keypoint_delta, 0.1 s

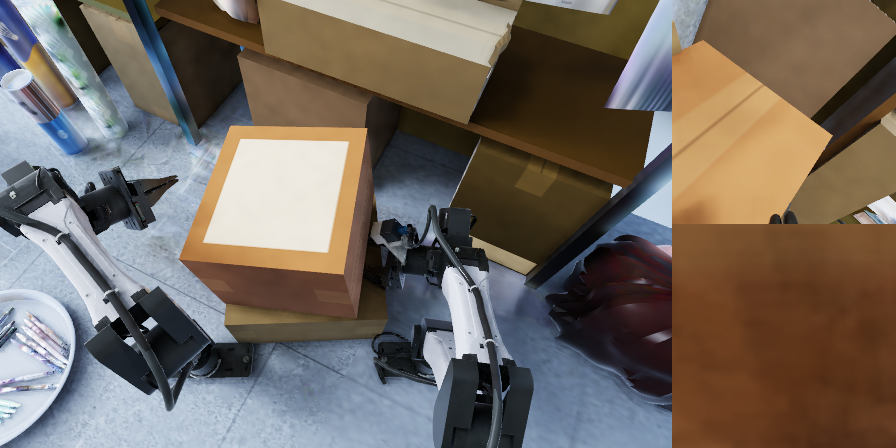R 54 729 340, -94 26 24, 25 1 97, 65. L -277 576 405, 63 33 70, -30 -73 61, 0. Camera 890, 1 87 49, 100 -1 0

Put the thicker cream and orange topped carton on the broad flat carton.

R513503495498496517504497506 L499501501498502499498502499
